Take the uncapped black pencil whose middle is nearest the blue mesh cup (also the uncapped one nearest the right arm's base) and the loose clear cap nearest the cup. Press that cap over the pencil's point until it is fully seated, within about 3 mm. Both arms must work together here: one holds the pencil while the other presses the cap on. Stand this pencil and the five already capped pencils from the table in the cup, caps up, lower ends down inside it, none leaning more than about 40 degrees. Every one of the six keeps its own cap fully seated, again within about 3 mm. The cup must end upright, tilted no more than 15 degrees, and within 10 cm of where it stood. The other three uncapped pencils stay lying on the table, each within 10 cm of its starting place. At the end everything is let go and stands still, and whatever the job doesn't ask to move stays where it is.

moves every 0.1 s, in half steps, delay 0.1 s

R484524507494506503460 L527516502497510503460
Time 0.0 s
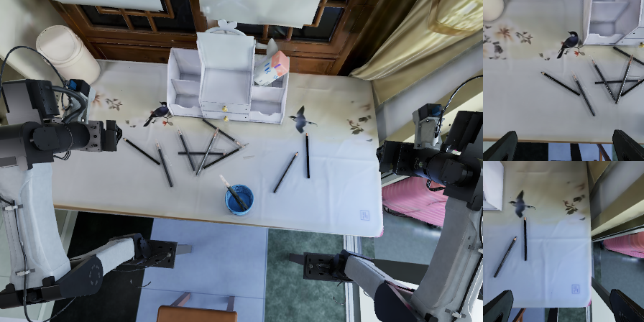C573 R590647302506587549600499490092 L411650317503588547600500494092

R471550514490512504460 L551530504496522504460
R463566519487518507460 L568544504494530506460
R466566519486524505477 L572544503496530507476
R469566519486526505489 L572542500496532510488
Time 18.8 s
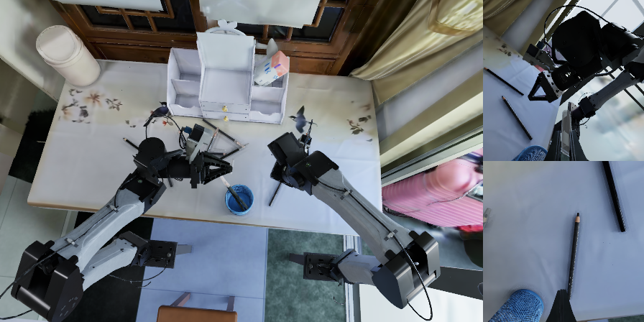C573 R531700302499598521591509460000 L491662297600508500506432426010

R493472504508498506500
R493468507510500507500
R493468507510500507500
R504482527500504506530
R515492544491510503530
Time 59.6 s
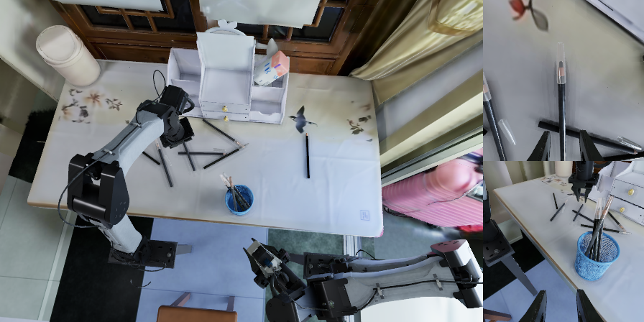C573 R500682251436542565571499570030 L446711337501599512591494540029

L496520499
L494520500
L496520499
L496516499
L500510497
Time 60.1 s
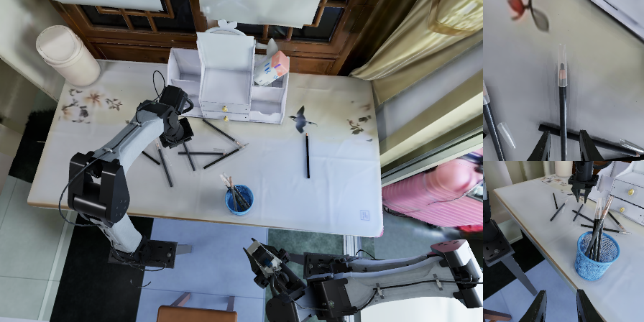C573 R500682251436542565571499571030 L445713337502599511591494540029

L500504500
hold
hold
hold
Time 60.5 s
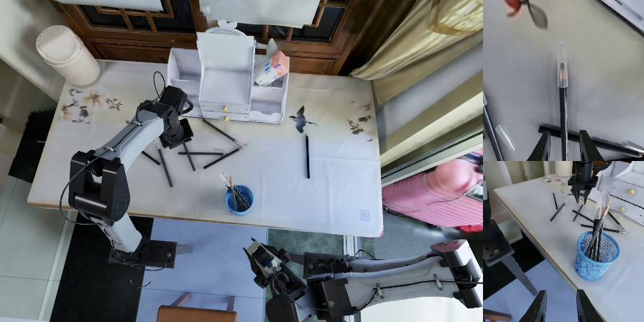C573 R500682251436542565571499571030 L445714336503599510592493539029

hold
L497512500
L496522499
L494526494
L494520494
L497514497
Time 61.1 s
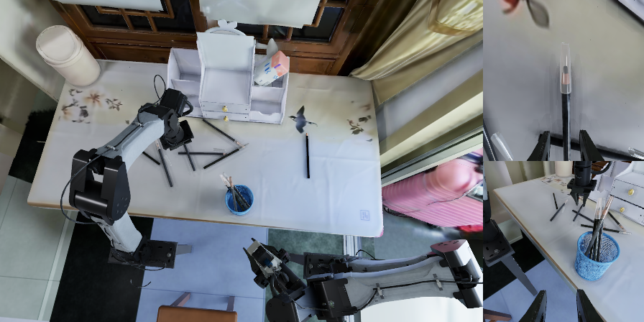C573 R500682251436542565571499571030 L445717336503599510592493539029

L499514501
L501516501
L500514500
L500510500
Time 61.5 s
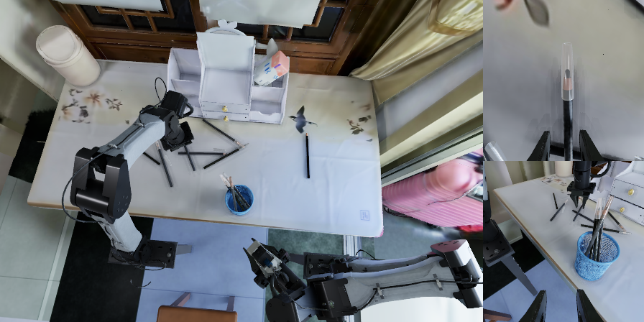C573 R500682251436542565571499571030 L445720336503599510592493539029

L501508501
L503506503
L501504501
hold
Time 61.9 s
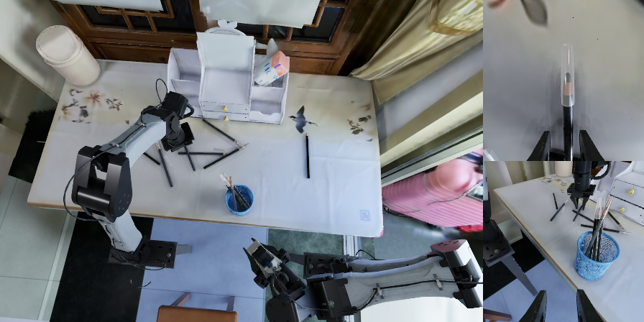C573 R500682251436542565571499571030 L445721337503599510592493539029

hold
hold
L501498501501500501494
L500498500501500501494
L500498500501500501488
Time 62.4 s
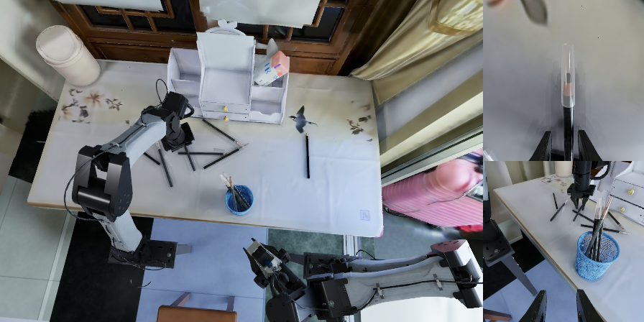C573 R500682251436542565571499571030 L445721337503599510592493539026

L501498499500500500488
L501498499500500500489
L501498499500500500492
L500498500500500500494
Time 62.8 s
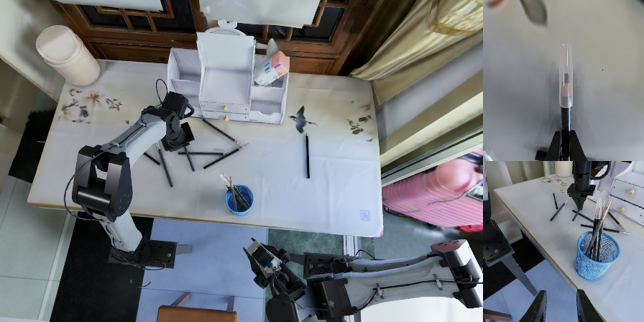C573 R500682251436542565571499571030 L445721337503599510592493539009

L500498500500500500495
L500498500500498500495
L500498500500500500495
L500488500500498500504
L500474500
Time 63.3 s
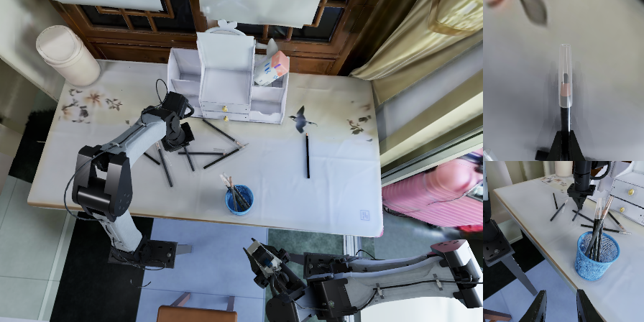C573 R500682251436542565571499571030 L445721337503599510592493539007

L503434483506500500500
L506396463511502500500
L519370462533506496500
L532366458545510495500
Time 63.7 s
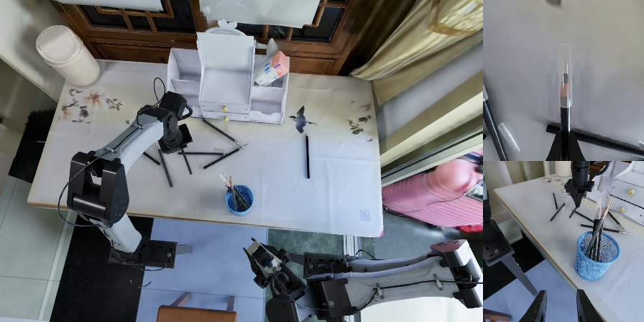C573 R500682251436542565571499571030 L445711331503599512592492538007

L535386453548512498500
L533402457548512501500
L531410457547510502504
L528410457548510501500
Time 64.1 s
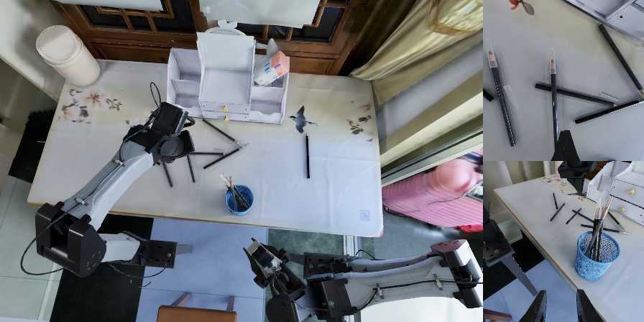C573 R500682251436542565571499571030 L452696323508594533595483526000

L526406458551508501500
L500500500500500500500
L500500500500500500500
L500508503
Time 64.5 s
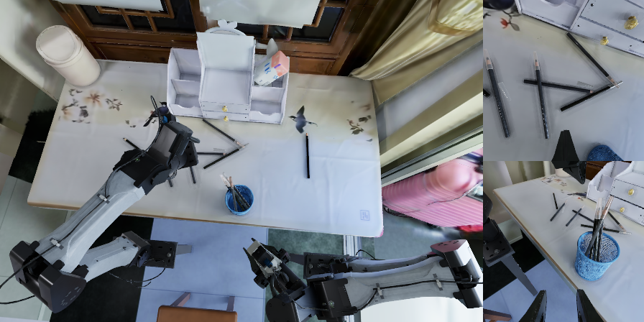C573 R500682251436542565571499571030 L456687318511588546596479517000

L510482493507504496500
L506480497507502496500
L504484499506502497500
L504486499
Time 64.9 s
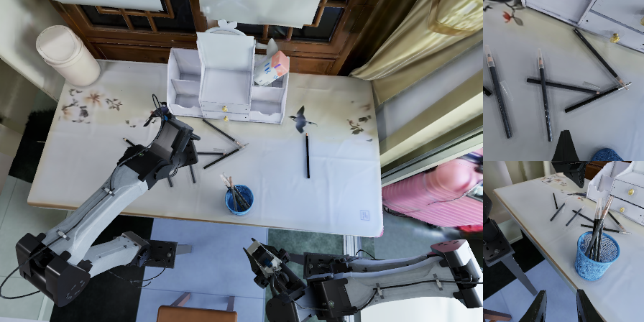C573 R500682251436542565571499571030 L456689318510589545596480518000

L504486499
L504488499
L503492500
hold
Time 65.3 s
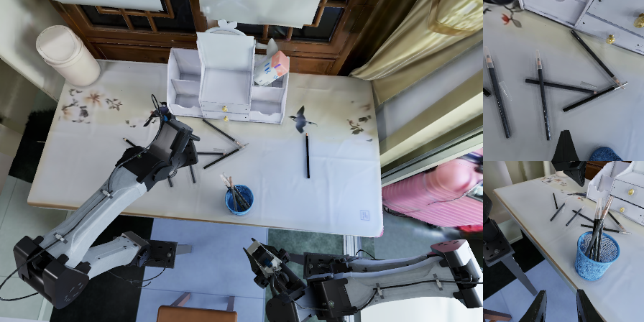C573 R500682251436542565571499571030 L456687318512588546596478517000

hold
hold
L488516522489498503530
L476530545479496504530
L473540562472496505516
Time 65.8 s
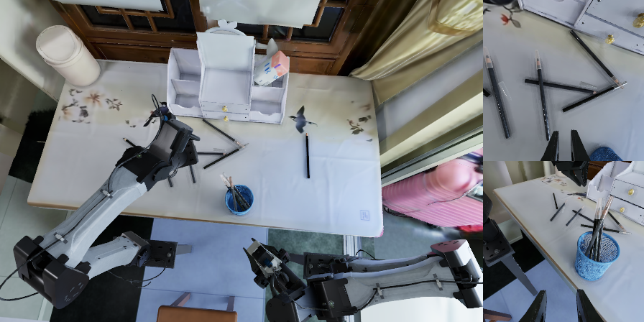C573 R500682251436542565571499571030 L456688319511589545596479518021

L473544567470498504500
L476540570472500502500
L477538569472502502500
L483546558477502500500
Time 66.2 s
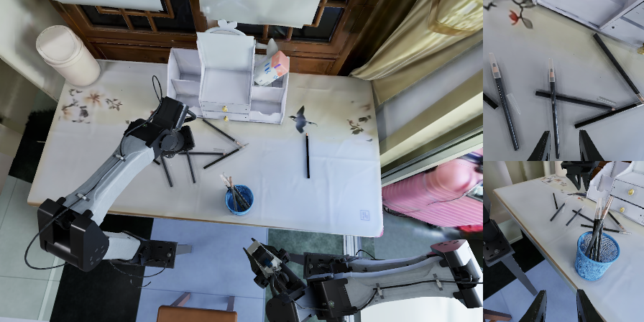C573 R500682251436542565571499571030 L450696329505595530596487525029

L489548544484502498500
L492544532487502498500
L494534531490502498500
L495528530493500498500
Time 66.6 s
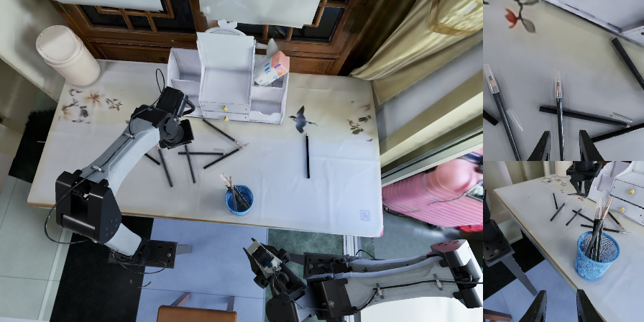C573 R500682251436542565571499571030 L448704334503598520596491526029

L495524527494500497500
L495520524
L497518520
L498518518
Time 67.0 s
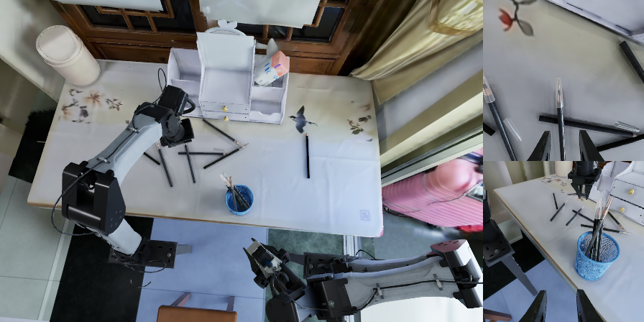C573 R500682251436542565571499571030 L447707336503598518596492526029

L498522516
L496528510
L494528506493498498500
L493526501493498498500
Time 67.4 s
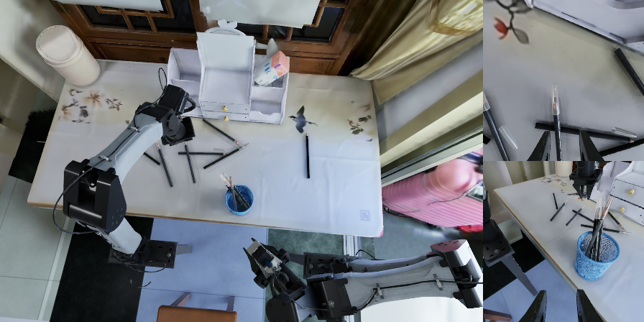C573 R500682251436542565571499571030 L448708338504598520596491525029

L493524498493498498500
L493522498493498498500
L492522497492498500500
L492522497492498500500
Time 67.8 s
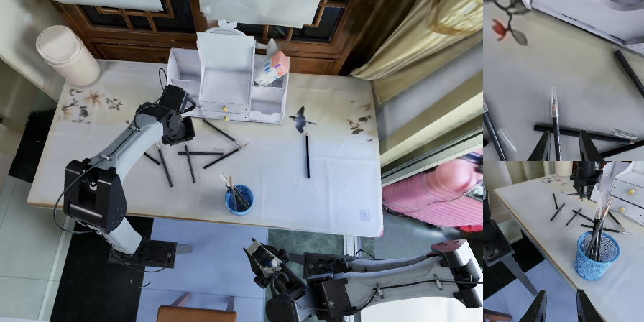C573 R500682251436542565571499571030 L448709339504598520596490526029

L493518498493500498500
L496510499
hold
hold
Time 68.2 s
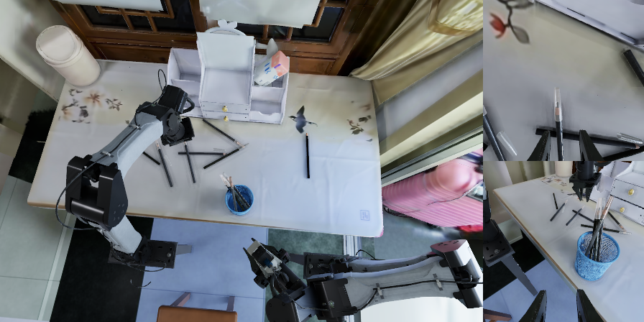C573 R500682251436542565571499571030 L447711339505598517596491526029

hold
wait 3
L496516496497498503500
L493530493496498504500
L492538491494496506500
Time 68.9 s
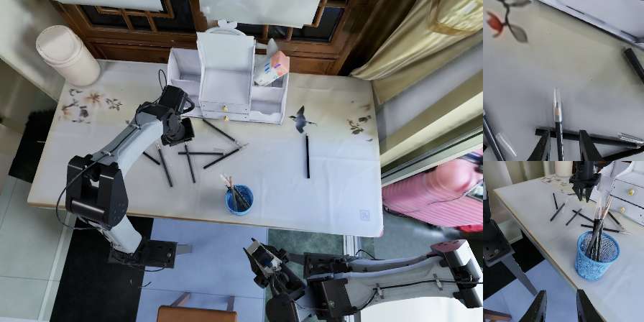C573 R500682251436542565571499571030 L447712338505599516596491526029

L492536494496496504500
L492528497
L493516501
L494514503
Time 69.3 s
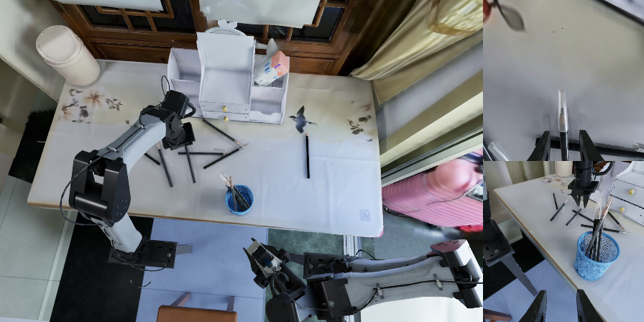C573 R500682251436542565571499571030 L446718336504599513596493526029

L497514506
L497518503
L496516501
L497514503
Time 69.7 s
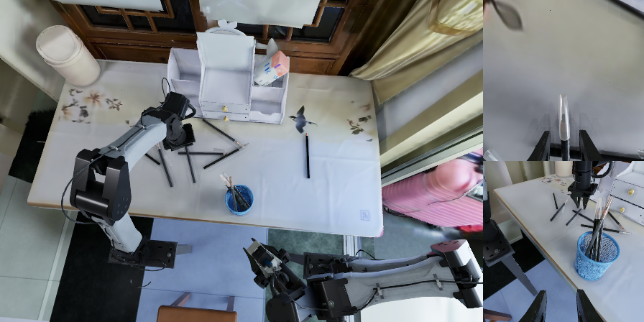C573 R500682251436542565571499571030 L446720336504599513596493526029

L498512507
L500508506
L499506504
L499502504
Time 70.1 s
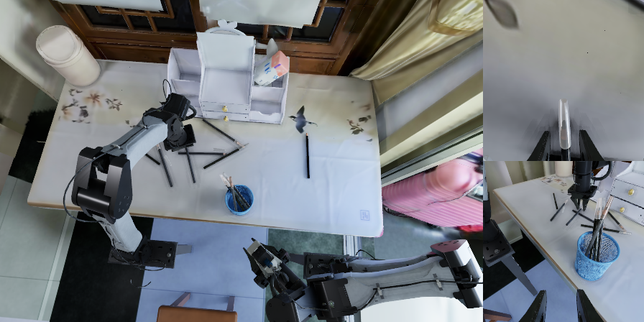C573 R500682251436542565571499571030 L446721337504599512596493527029

L499500504
L497500503
L499500504
hold
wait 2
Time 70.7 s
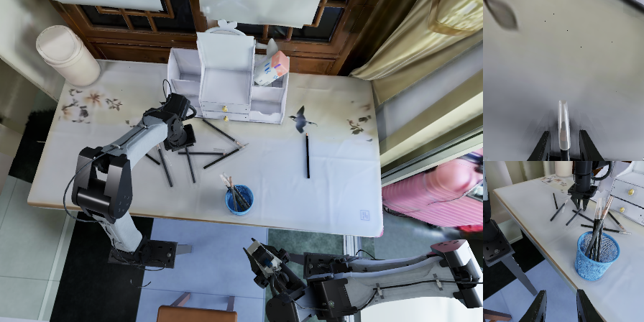C573 R500682251436542565571499571030 L446721337504599513596493527029

hold
L499500501500500503494
L499500501500500503494
L499500501499500501488
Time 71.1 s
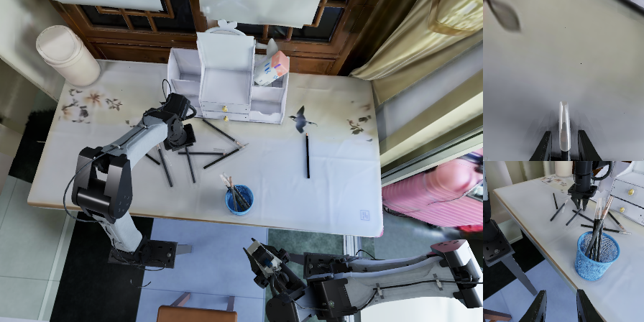C573 R500682251436542565571499571030 L446722337503599514596494528024

L500500500500500500488
L503500500499500499489
L504500499499500499492
L503500500499500499494
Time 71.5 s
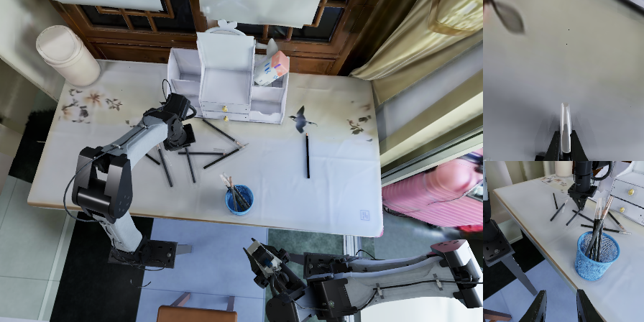C573 R500682251436542565571499571030 L446722337502599514596494528010

L503500500499500499494
L503500500499500499495
L503500500499502499504
L503486500
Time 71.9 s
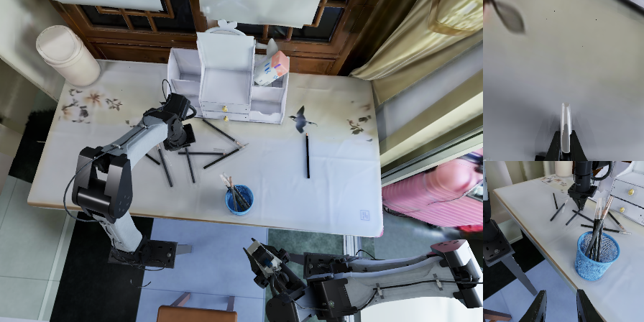C573 R500682251436542565571499571030 L446722337502599514596494528010

L504474501
L506434480506502497500
L511394468516504496500
L522368459534506492500
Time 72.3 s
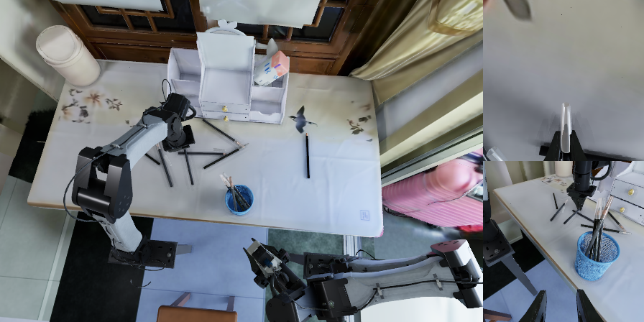C573 R500682251436542565571499571030 L445718334501600510596496528010

L535362455551510490500
L538384450553512491500
L532404450551510495500
L528412451550510497500
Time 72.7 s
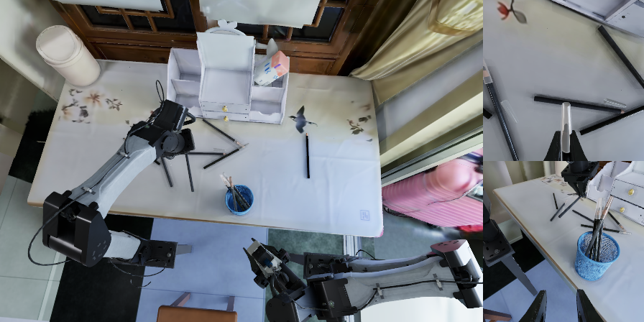C573 R500682251436542565571499571030 L452698326509593535597484517010

L526412452551508495500
L525408454554508495500
L524410455554506495500
L521410455552506497500
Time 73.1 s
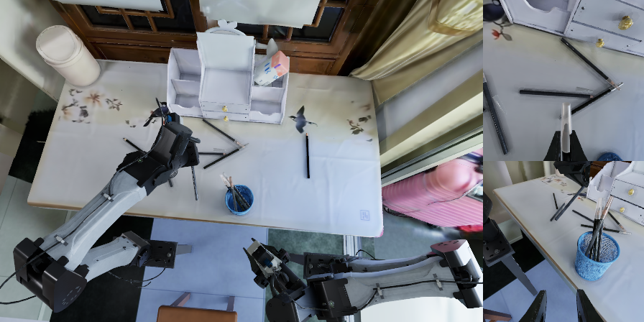C573 R500682251436542565571499571030 L459686319516582555597477505010

L516412456552504497500
L516412456554502495500
L515412458554502495500
L512412458554502495500
